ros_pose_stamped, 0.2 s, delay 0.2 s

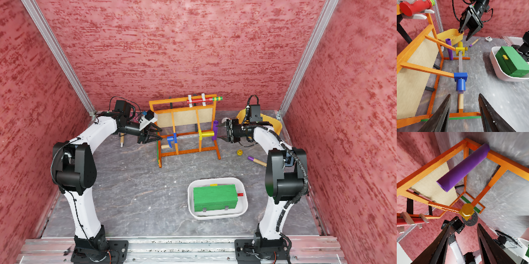R 454 -164 169, 38 76 -53, -73 -11 -68, 46. L 428 107 184, 8 -89 -45, -99 -12 5, 47. Camera -131 -60 883, 63 -1 -77, -1 -100 0
right_pose: {position: {x: 0.4542, y: -0.1636, z: 0.1692}, orientation: {x: -0.742, y: 0.461, z: 0.043, w: 0.485}}
right_gripper: {position: 0.0460}
left_pose: {position: {x: 0.4279, y: 0.1075, z: 0.1838}, orientation: {x: 0.645, y: -0.555, z: 0.377, w: 0.365}}
left_gripper: {position: 0.0466}

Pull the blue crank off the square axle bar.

right_pose: {position: {x: 0.4491, y: -0.1606, z: 0.1736}, orientation: {x: -0.743, y: 0.456, z: 0.047, w: 0.488}}
right_gripper: {position: 0.0457}
left_pose: {position: {x: 0.4331, y: 0.1141, z: 0.1745}, orientation: {x: 0.668, y: -0.556, z: 0.364, w: 0.335}}
left_gripper: {position: 0.0457}
